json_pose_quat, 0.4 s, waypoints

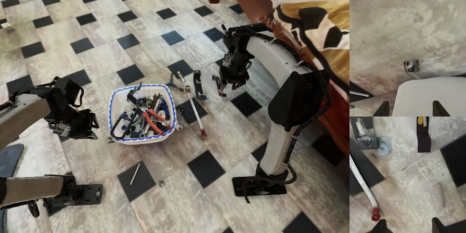R 375 -264 157, -2 0 -100, 0 -100 0, 46. L 215 281 97, 1 -27 -96, 100 5 -1, 45. Camera -80 1 715, 50 -5 -87, -5 -100 3
{"right": {"position": [0.375, -0.264, 0.157], "rotation": [0.001, -1.000, 0.000, 0.011], "gripper": 0.046}, "left": {"position": [0.215, 0.281, 0.097], "rotation": [0.096, 0.680, 0.720, -0.098], "gripper": 0.045}}

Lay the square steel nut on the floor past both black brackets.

{"right": {"position": [0.377, -0.264, 0.156], "rotation": [0.002, -1.000, -0.003, 0.012]}, "left": {"position": [0.213, 0.273, 0.081], "rotation": [0.130, 0.622, 0.764, -0.115]}}
